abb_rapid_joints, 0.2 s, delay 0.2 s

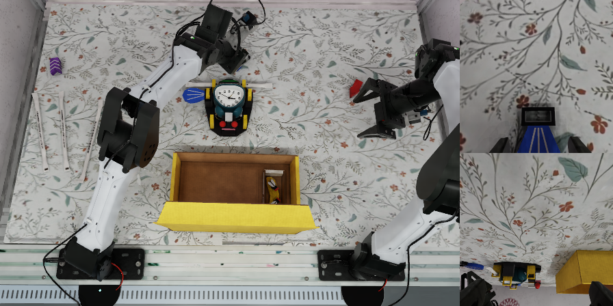R joints -15 112 88 -76 -30 72, 340 -309 101, 0 52 -86, -100 0 0, 91. L joints -27 148 126 -29 13 16, 556 -18 40, 46 -47 -75, -73 -68 -2, 45. Camera -6 11 867, 31 -1 -95, 1 -100 1
T_ROB_R: MoveAbsJ [-15.3,112.0,88.0,-75.9,-30.3,72.4], vmax, fine, tool0;
T_ROB_R: g_MoveTo 90.7;
T_ROB_L: MoveAbsJ [-26.9,148.4,125.6,-28.6,12.7,15.8], vmax, fine, tool0;
T_ROB_L: g_MoveTo 44.9;

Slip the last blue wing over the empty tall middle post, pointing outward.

T_ROB_R: g_MoveTo 91.0;
T_ROB_L: MoveAbsJ [-26.9,148.9,125.6,-28.5,12.6,15.0], vmax, fine, tool0;
T_ROB_L: g_MoveTo 45.4;
